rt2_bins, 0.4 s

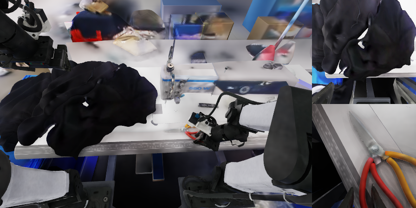R 196 -199 13, 27 50 -82, 87 -49 -1, 24. L 278 262 310, 45 1 -89, -1 -100 -1, 92. Camera -80 -9 565, 64 -5 -76, -5 -100 2

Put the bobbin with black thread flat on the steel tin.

0 129 127 135 121 112 129 185 128 128 128 128 128 128 0
